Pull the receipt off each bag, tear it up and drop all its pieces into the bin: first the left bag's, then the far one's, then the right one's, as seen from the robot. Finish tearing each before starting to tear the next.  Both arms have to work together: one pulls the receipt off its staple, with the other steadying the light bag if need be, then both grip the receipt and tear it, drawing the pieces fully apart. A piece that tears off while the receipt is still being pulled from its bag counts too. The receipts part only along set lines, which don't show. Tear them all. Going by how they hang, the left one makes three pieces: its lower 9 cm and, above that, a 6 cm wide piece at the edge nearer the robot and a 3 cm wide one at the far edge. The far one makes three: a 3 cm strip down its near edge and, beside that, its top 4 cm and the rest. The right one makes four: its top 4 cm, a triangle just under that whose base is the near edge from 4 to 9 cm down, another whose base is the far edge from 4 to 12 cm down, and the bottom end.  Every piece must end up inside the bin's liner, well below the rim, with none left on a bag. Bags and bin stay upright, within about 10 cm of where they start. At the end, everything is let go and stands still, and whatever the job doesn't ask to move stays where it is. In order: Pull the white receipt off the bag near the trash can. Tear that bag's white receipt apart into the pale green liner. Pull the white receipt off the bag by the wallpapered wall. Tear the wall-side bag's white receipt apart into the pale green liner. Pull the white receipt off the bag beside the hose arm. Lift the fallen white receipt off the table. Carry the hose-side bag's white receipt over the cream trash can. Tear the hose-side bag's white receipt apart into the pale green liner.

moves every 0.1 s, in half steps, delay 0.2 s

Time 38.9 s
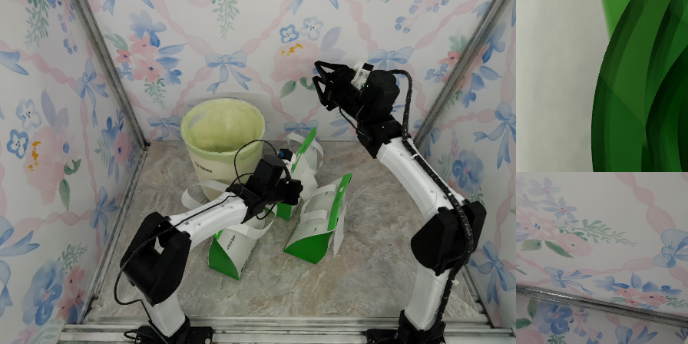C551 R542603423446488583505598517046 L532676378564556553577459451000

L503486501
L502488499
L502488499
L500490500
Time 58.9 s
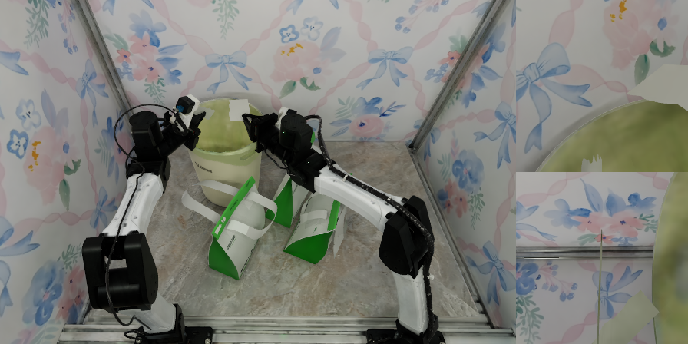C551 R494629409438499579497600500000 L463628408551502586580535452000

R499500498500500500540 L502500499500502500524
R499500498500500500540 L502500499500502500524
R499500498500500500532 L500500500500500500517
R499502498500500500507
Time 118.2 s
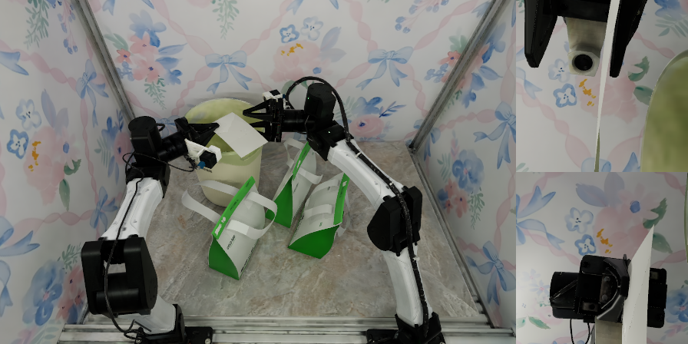C551 R490624397400498502498600502047 L474628395579495561508600497000

R498536526492506494460
R498538528492504494474
R499528525 L504510501
R499524525 L504510501
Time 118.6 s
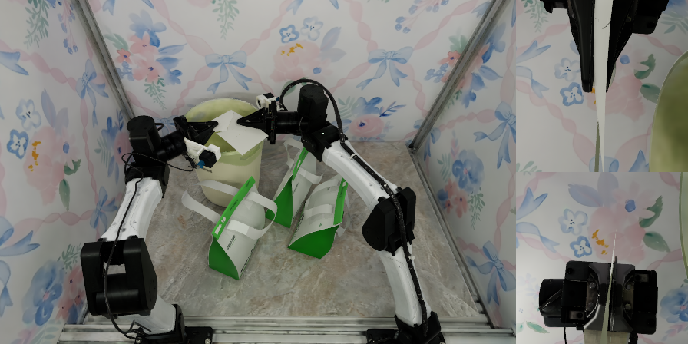C551 R488626397400500502500600498001 L474626395578494562508600499000

R499520523 L504508499
R498520520 L504508499
R504514513 L500508500
R509508510500504500500 L496508501498506501500
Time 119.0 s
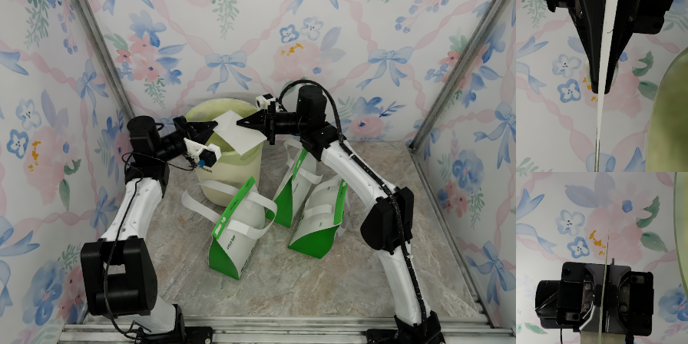C551 R488627398400500502500600499000 L473627396577495563509600498000

R513504507 L489508504498506501500
R518502505 L483508505500506500500
R523496501 L473504508
R529488499503504501500 L464498511502502499500
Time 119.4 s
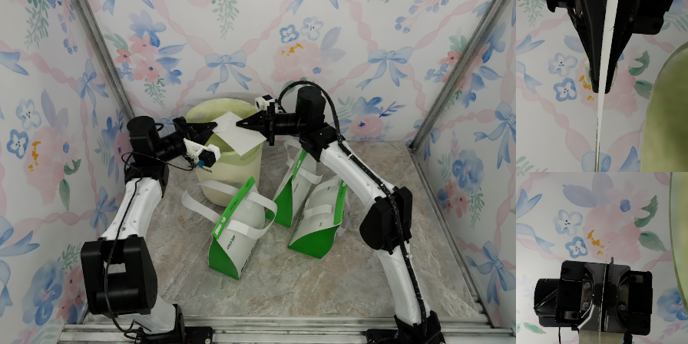C551 R488629399400501502500600497000 L473629396578496562508600495000

R531484505504506501500 L463486524
R529482512504508501500 L468476533
R523480506503506501500 L485478534
R513486500 L491486524472500477500
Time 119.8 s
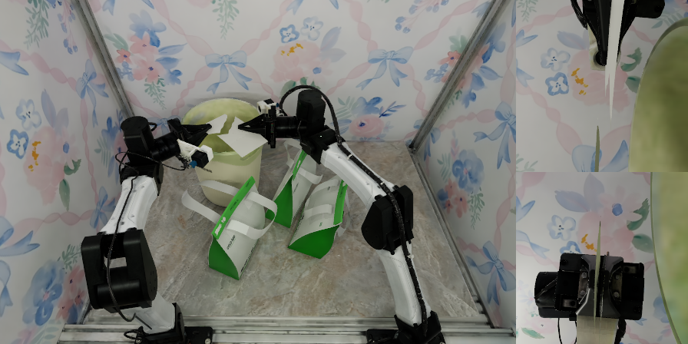C551 R490632401400501505501600496000 L468629399579497562509599495000

R510490499500500500500 L492492513448498460500
R511492501 L492490509439498452500
R514494504499502498500 L492490509422498438500
R515496508 L492488509406498427500
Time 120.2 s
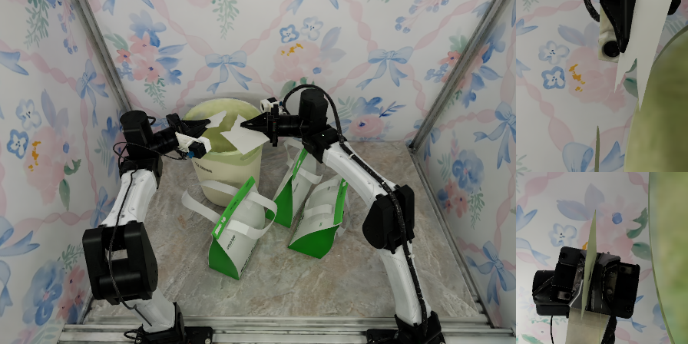C551 R491632402400501506501600496000 L468629401579498562521595477000

R514502510497502497500 L492488509392498416500
R514506512495502497500 L490488509387498412500
R509512510494502495500 L490488509417498436500
R507520508492502496500 L490488509450496459500
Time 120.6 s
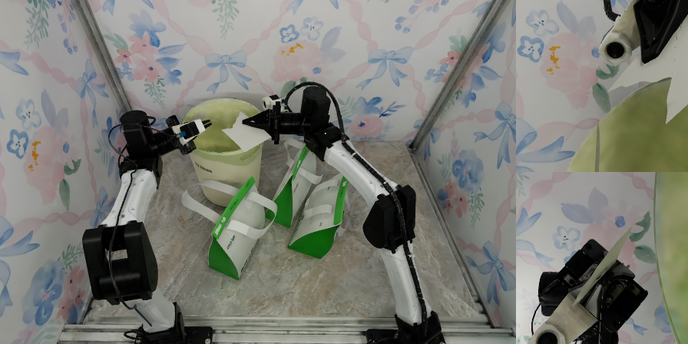C551 R492629403400500508500600497000 L467630401578500563550561438000

R504520505492500496500 L490488509477496480500
R503518503494500495500 L490488509493496490500
R503518503494498495500 L490486509498496494500
R503518503495498497500 L490486509
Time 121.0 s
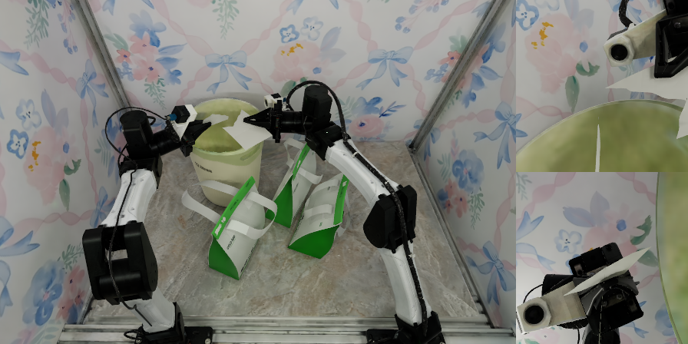C551 R493629404400501509501600497000 L467631401578502563558536427000

R503516503 L492486509506496498500
R503512501 L494488508506498500500
R501512502 L495492506507498502500
R498512501 L497496505
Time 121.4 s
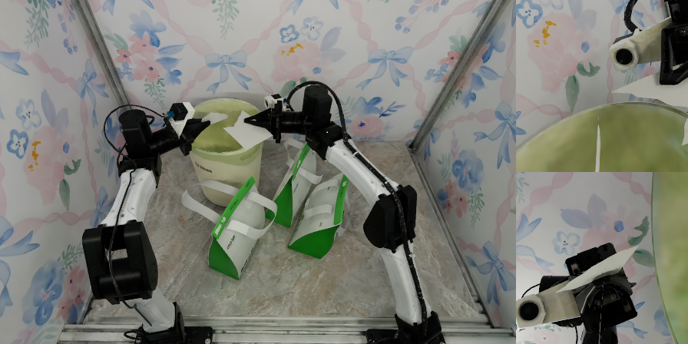C551 R493630404400502509501600496000 L467630402578501563559534427000

R497512499
R499510498
R499504498
hold
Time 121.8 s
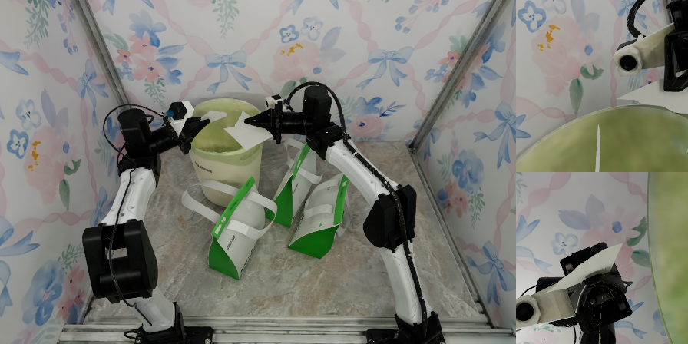C551 R493632405400503509502600494000 L466629402577500563559535428000

R499492498
R499492498
R499492498
R500494500
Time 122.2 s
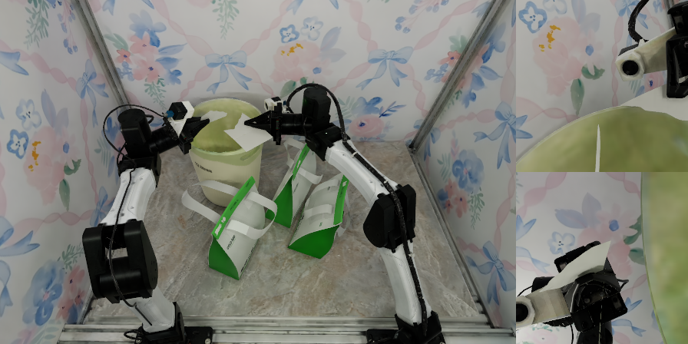C551 R493632405400503508502600494000 L466629402577500564559536428000

R500492500
R499494498
R500494500
R500494500
R499494498
R500496500
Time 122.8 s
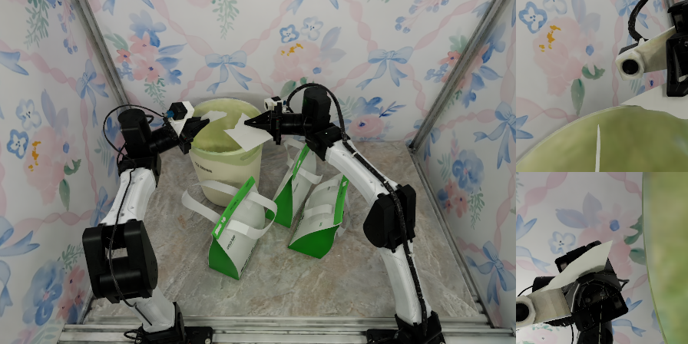C551 R493632405400503508502600494000 L466629402577500564559536428000

hold
hold
hold
hold
hold
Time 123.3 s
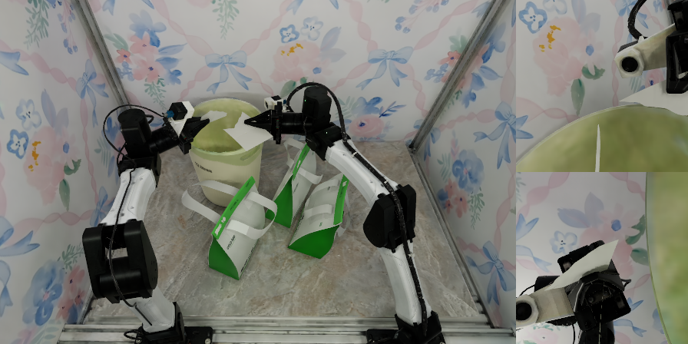C551 R493631404400502508502600495000 L466629402577500564559536428000

L500500500500500500524
L500500500500500500524
L500500500500500500517
hold
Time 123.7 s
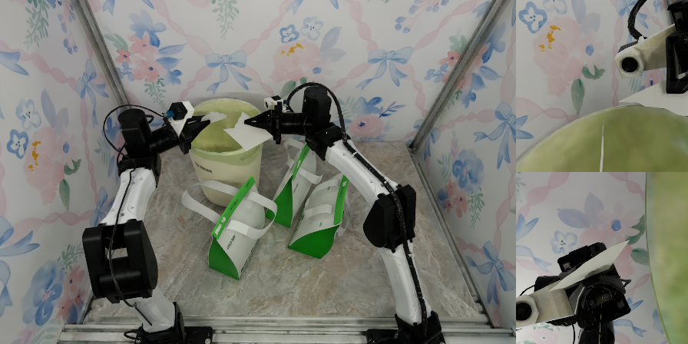C551 R493631405400502508502600494000 L466629402577500564559536428024

hold
hold
R520480511505512503500 L508490472502494499522
R540460521508524506500 L514480445504488499522
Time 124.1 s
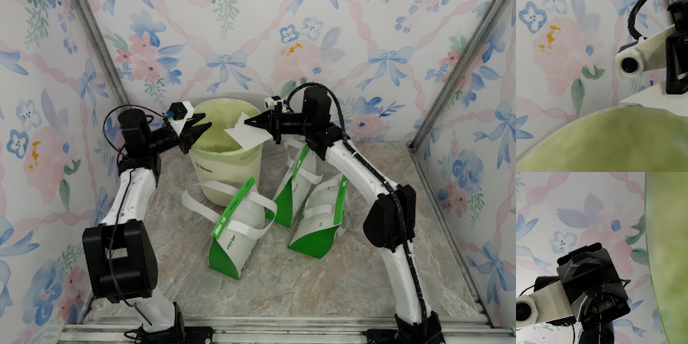C551 R493632405400502508502600494000 L466629402577500564559536428024

R539454524509534510500 L528490435504490499512
R536438516512540511500 L543488436504494501500
R518424503517540514500 L536492460541498531500
R503420495519540513500 L517504482573496561500
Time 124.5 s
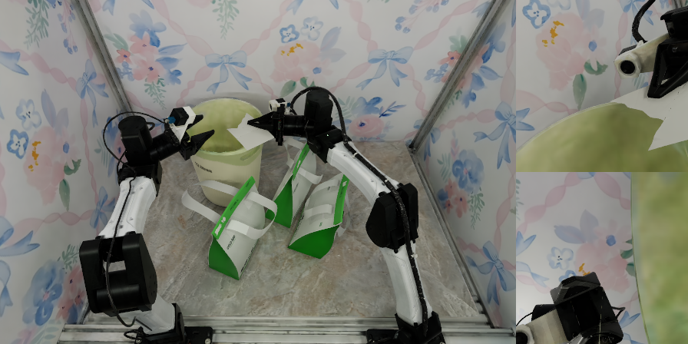C551 R497635409402503519501600492000 L469628395574500567562537431045

R492436494516538512500 L502510493602494586500
R481454493511538509500 L502506493618496597500
R475474493508534504500 L501506491625496606500
R475484495507534502500 L503504489630498608500
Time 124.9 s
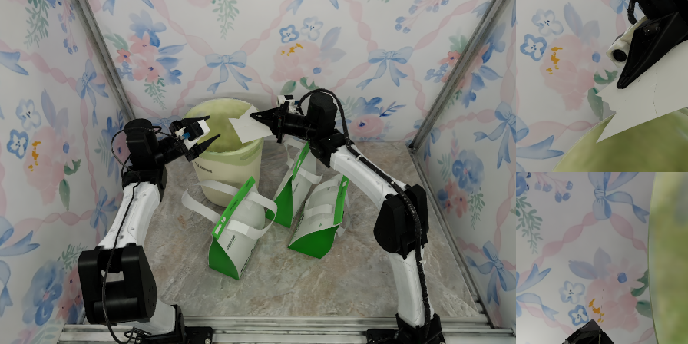C551 R496631411407498536497600498000 L471627394574497567544578455045

R473476481507526502500 L503504489596498579500
R471468467507518502500 L503504489559498549500
R469456455509510503500 L503504489531500524500
R469450449509506503500 L501502489517500514500
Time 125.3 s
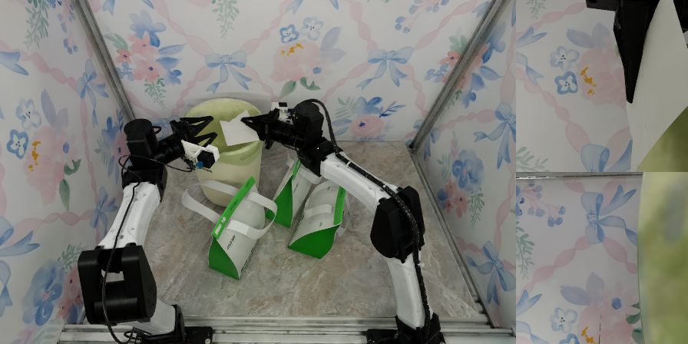C551 R490635410411501546499600496000 L472627394576495565506600501045

R483452459509504503500 L503500489509500508500
R495454470509502503500 L503500489505500503500
R506456477508502504500 L503500489503500501460
R508456479508502504500 L501500491500500500460
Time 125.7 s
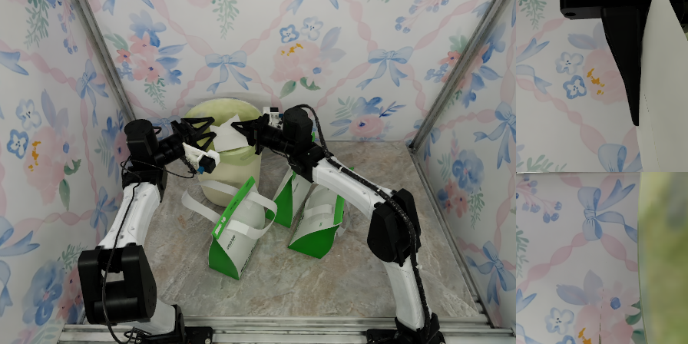C551 R484635407412501547499600496000 L472627393576495565500600508045

R508456479508502504500 L503498495500500500475
R508456479508502504500 L501496497
R508456479508502504500
R507458481508502504500
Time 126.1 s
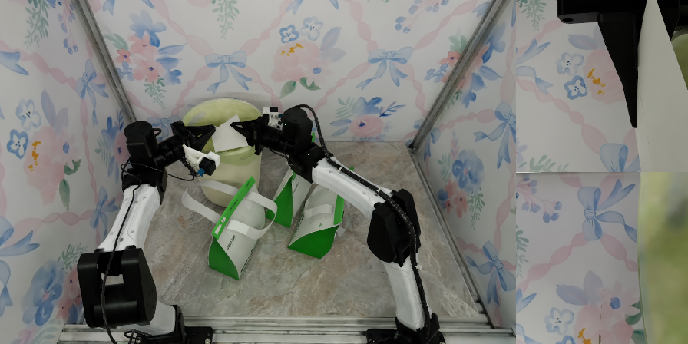C551 R485635407412501547499600496000 L472627392575495565499600508000

R503468484507500502500
R504492499 L500500494
R503516510499500496500 L499500490
R507516517 L493504485497502499500
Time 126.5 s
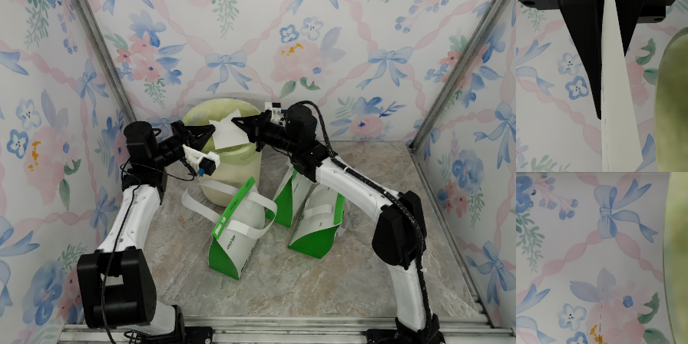C551 R486628404412497548497600500000 L472626392575495565499600509000

R510514520 L491506484
R518512530497500499500 L488506481496504499500
R520508538500502500500 L487506477496506499500
R513496542504510505500 L472510486495504497500
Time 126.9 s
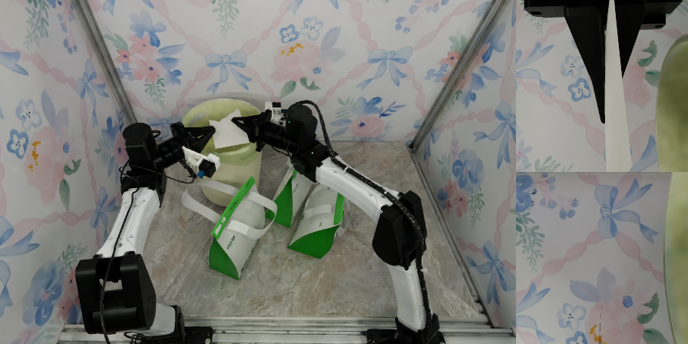C551 R486628404412497548497600501000 L472626390576495565499600509000

R502494541506516506500 L467516494493504498500
R490504535504514505500 L471518501492504496500
R492520536535516483500 L479520507492504496500
R488536529558514463500 L487524512491504497500
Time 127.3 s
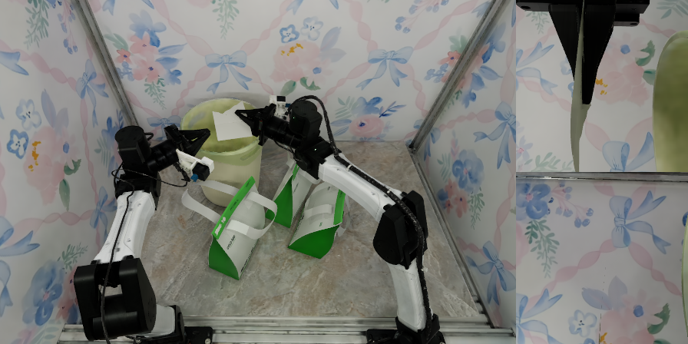C551 R489622407415491552493600506000 L468626388576495565500600509000

R485546526567512454500 L488526516491504497500
R484546524586514440500 L488528523491502497500
R484548524604516430500 L489524524492502496500
R486546523619518419500 L491518526494502495500
